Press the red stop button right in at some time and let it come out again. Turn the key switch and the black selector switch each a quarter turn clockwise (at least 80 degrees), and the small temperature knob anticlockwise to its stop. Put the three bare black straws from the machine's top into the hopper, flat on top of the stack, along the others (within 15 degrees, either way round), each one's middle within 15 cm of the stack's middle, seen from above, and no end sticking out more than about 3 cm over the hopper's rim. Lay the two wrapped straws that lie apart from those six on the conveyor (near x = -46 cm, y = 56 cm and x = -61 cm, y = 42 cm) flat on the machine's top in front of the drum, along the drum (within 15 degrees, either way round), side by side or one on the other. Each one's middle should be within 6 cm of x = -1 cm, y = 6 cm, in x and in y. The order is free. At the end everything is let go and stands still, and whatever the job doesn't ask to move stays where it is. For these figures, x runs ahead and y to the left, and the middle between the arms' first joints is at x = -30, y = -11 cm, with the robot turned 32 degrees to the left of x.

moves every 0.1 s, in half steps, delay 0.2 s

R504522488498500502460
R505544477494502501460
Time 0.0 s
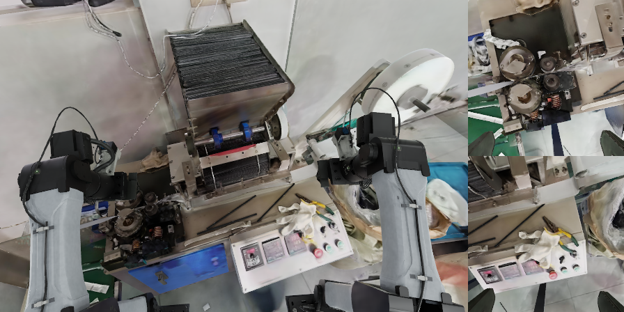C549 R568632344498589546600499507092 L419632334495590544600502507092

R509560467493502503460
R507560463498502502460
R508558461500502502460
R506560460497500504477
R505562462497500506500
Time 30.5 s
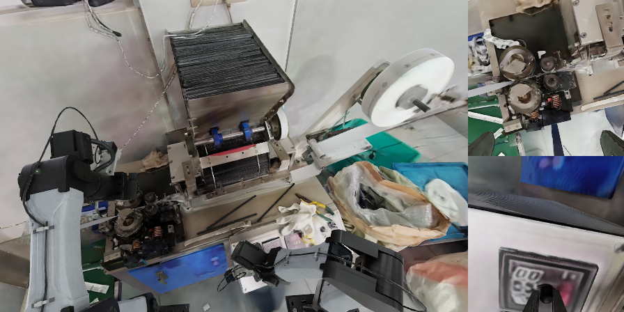C549 R511713314482588544456453576014 L419632334495590544600502507092

R518504505506490487490
R518504505506492487490
R520504505509472477521
R520504505513452466521
R518504503511458469516
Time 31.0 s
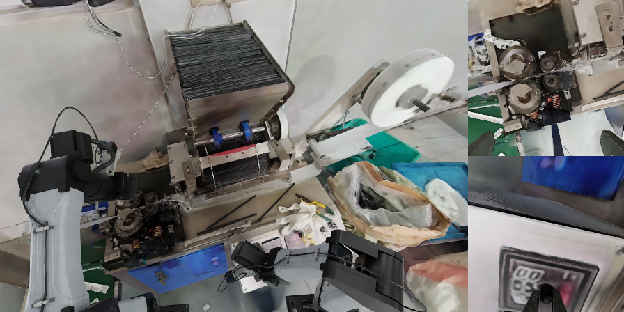C549 R512713314483588545452453574017 L419632334495590544600502507092

R504502501505472482500
R502476486501486492500
R502450472499492496500
R492422469501496504500
R472408472504498515500
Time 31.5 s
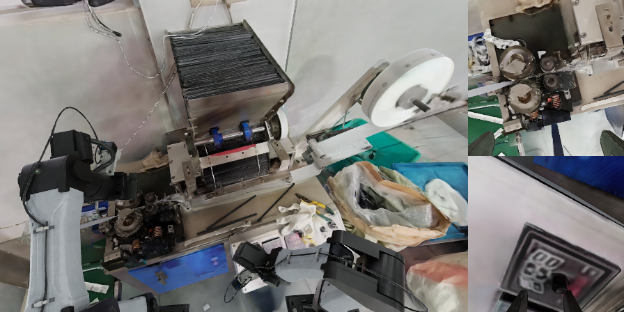C549 R519713312493589544431464562033 L419632334495590544600502507092

R457426488500544542500
R460452498493586564500
R469474502485620575500
R474478500482634582500
R471478502481642586500
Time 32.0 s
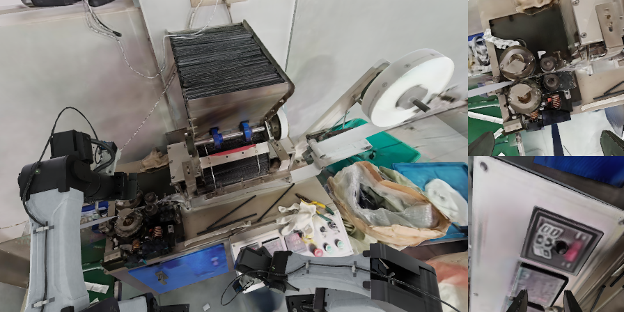C549 R518704309491589546456456578033 L419632334495590544600502507092

R471478502481646588500
R471478502481648590500
R471478502481648590500
R471478502481650590500
R471478502481650590500
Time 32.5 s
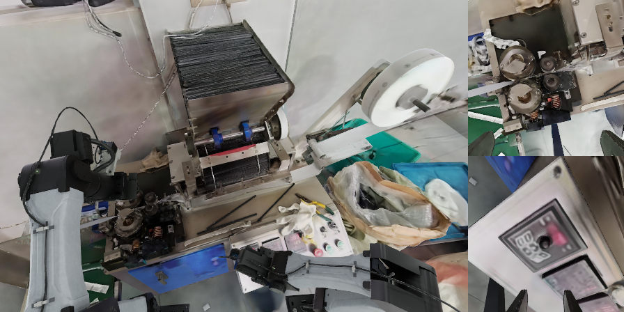C549 R518704308492588546550463579033 L419632334495590544600502507092

R471478502481650590500
R471478502481648590500
R483470520481618572466
R495462536482588556466
R504452553483564544489
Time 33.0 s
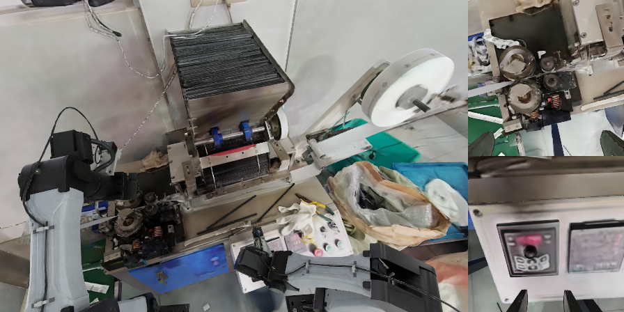C549 R518704309494589545600503508011 L419632334495590544600502507092

R504448559482550540500
R505448563483542536500
R505448563481538534500
R505446563483534534500
R505446565483532534500
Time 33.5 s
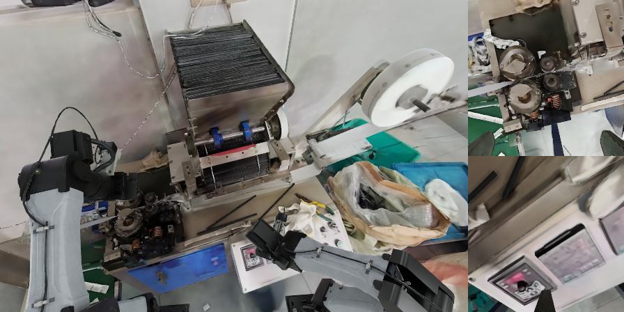C549 R527698321496593538592518465000 L419632334495590544600502507092

R507452566483530532500
R508454568484530530500
R510456572486530530500
R511458578489532531500
R510468582494532529500
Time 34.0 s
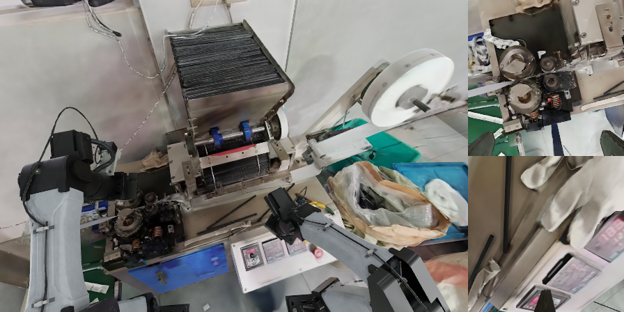C549 R534692332494596529577523440000 L419632334495590544600502507092

R512476585496534528500
R503480565499526524500
R502488569503526523500
R505494579509528522500
R506498582509528520500
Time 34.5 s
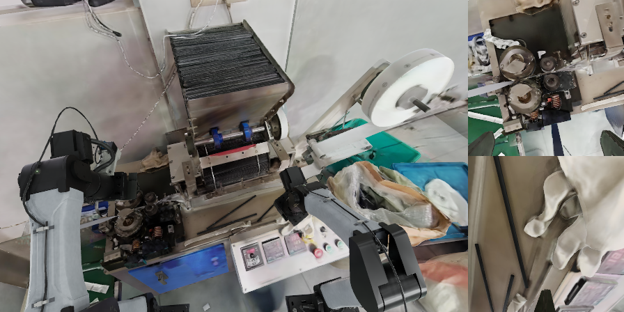C549 R541691346490597524558526422000 L419632334495590544600502507092

R509506580510530516500
R510510586512530516500
R512512587514532514500
R507512580512528514500
R500510573512522512500
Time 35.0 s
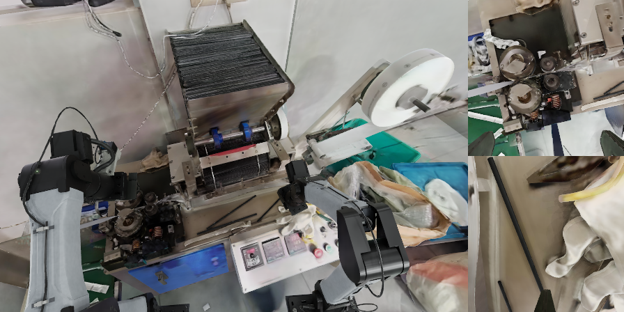C549 R545697360490595531540532414000 L419632334495590544600502507092

R498506568511518510500
R500500559511514508500
R496496554511510508500
R493492549509508505500
R491492545509506505500
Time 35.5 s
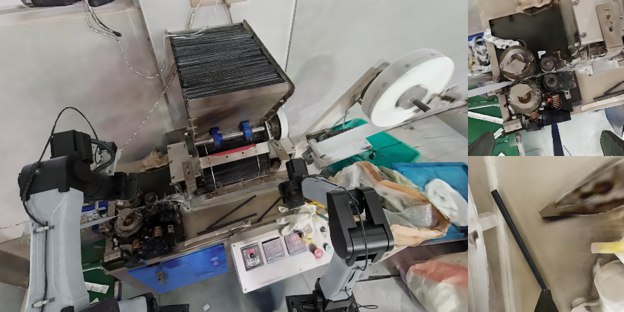C549 R546703369490593535531536412000 L419632334495590544600502507092

R490490543509504505500
R490490541509504505500
R488490543509504505500
R488490543509502505500
R489488537509502505500
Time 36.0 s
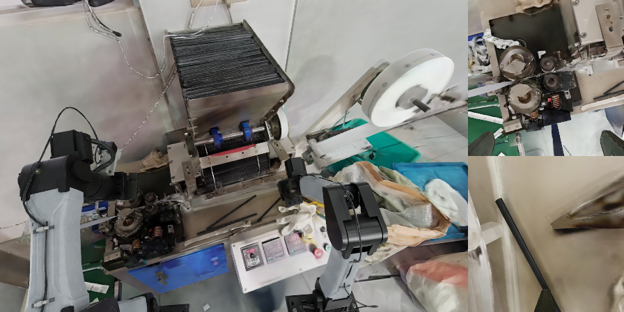C549 R546705372490593536530537412000 L419632334495590544600502507092

R489484531507502505500
R490484525507502505500
R490484525507502505500
R490484525507502505500
R490484525507502505500
R490484525507502505500
R490486525505502505500
R490486525505502505500
R491486521505502505500
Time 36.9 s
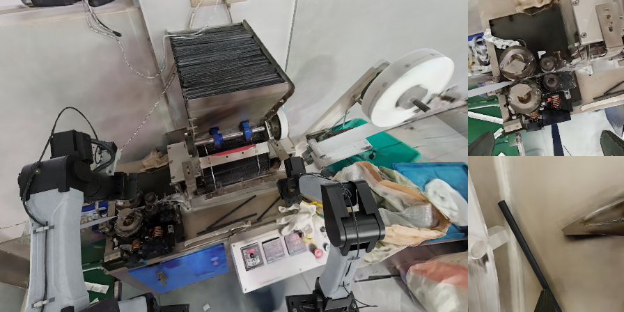C549 R545705374490592537529538412000 L419632334495590544600502507092

R491488517506502503500
R492488515506500503500
R494488515
R496490516
R494488515
R494490513
R494488513
R494488513
R494490513
R494490513
R494490513
R494490513
R494490513
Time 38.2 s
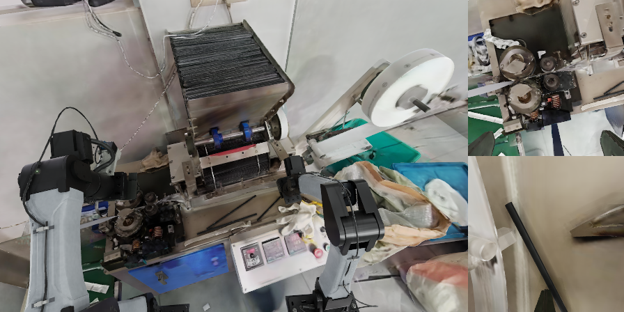C549 R545705375490592538528539412000 L419632334495590544600502507092

R494490511
R494492511
R497494508
R497496506
R497496504
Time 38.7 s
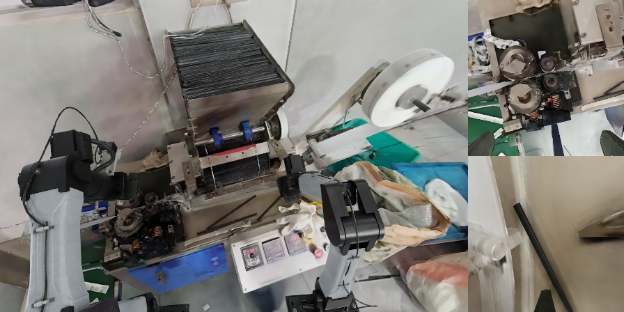C549 R545704376490591539528540413000 L419632334495590544600502507092

R495496503
R489502508500500502500
R484508514498500502500
R486514512496500501500
R488518502494500501500
R491518495494500501500
R493518493494500501500
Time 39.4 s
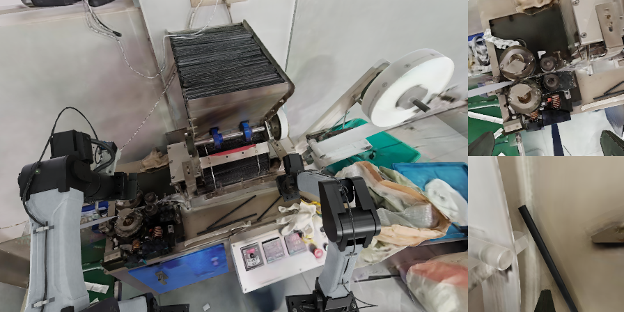C549 R544706378490592538528540412000 L419632334495590544600502507092

R493512493
R493512493
R503512482
R510512471
R518512462
R517514454494498499500
R519512450492498499500
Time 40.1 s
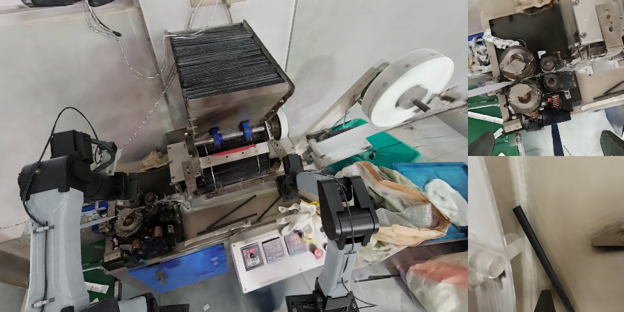C549 R544706378489592539527540413000 L419632334495590544600502507092

R517512456492498499500
R516512458492496499500
R518512458492496499500
R518512456492496499500
R518512456492498499500
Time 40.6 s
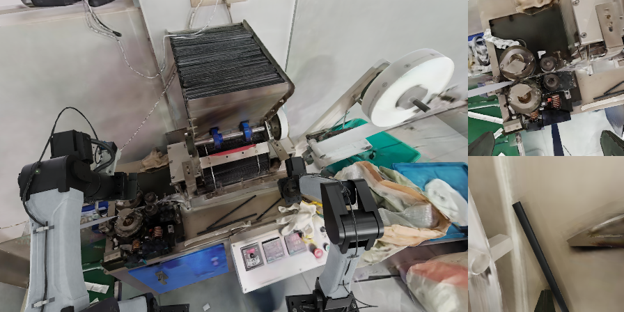C549 R547706375489592539527540412000 L419632334495590544600502507092

R516512458494498499500
R512512461494498499500
R509512465494498499500
R509512469492496499500
R509512469492496499500
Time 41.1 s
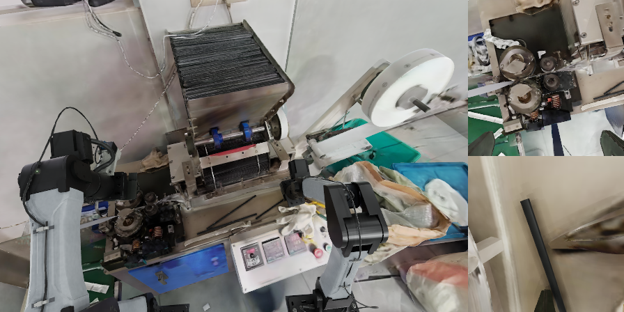C549 R548706373489592539527540412000 L419632334495590544600502507092

R506512471492498499500
R506512471492498499500
R506512471492498499500
R506512471492498499500
R508512471492498499500
R506512471492498499500
R506512473494498499500
R506512475494498499500
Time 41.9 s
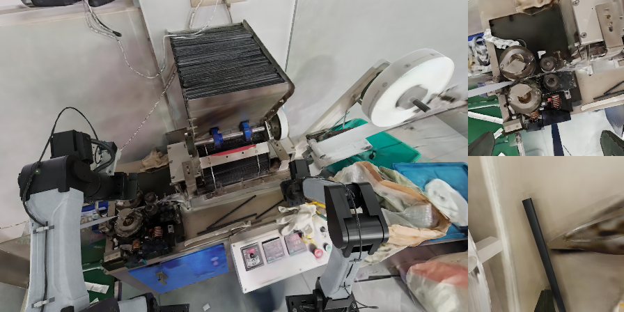C549 R548706373489592539527540413000 L419632334495590544600502507092

R506512475492498499500
R506512475492498499500
R505512477494498499500
R505510479494498499500
R505512477492498499500
R505512477494498499500
R505510477494498499500
R505512477494500499500
R505512477494500499500
R505512477492500501500
R505512477492500499500
R505512477494500499500
R505510479494500499500
R504464488508500501500
R502416502522500503500
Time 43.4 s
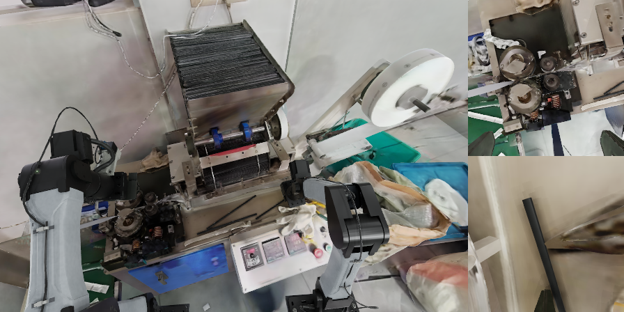C549 R549706372489592539528540413000 L419632334495590544600502507092

R501400504522500503500
R501402508516500502500
R520448513494496497525
R540472532484494496525
R557486551477490493515
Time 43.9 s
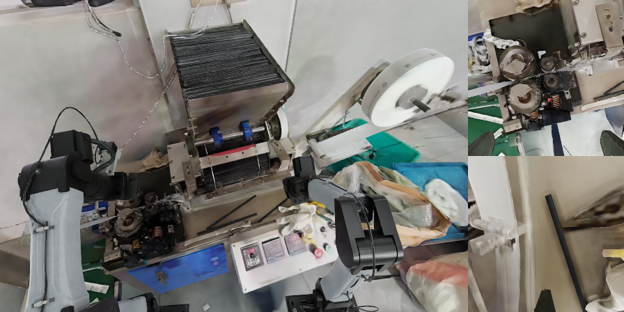C549 R550695370489591541527542414008 L419632334495590544600502507092

R560506547469484491500
R537506536479484495500
R531504537486484496500
R528506532484486496500
R531512535484488496500
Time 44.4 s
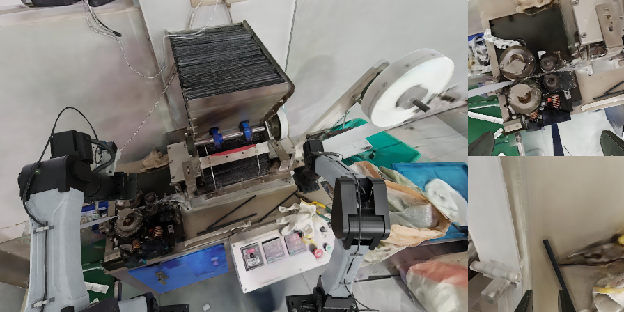C549 R561695376494597523531524408024 L419632334495590544600502507092

R523512526490490497500
R514514518496492497500
R506514515502494498500
R504518513
R504520513
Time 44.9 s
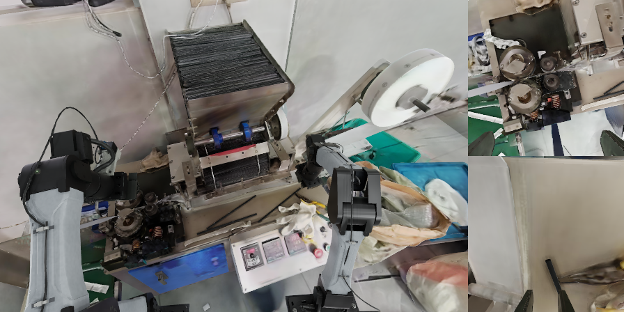C549 R565698380494599514536515408024 L419632334495590544600502507092

R505524505
R504528503500498498500
R504530501
R503528494
R503526490
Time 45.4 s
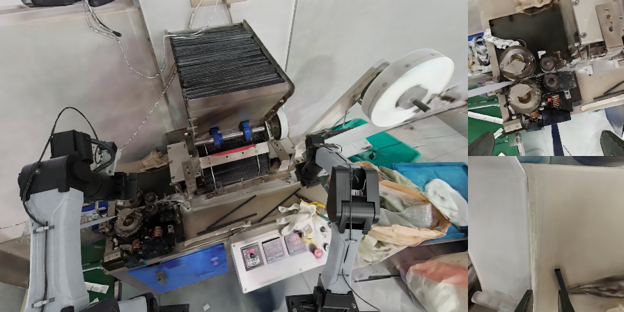C549 R565699383494598518537519409024 L419632334495590544600502507092

R503522490
R503520490
R503520490
R503520490
R503520490
R503518490
R503516490
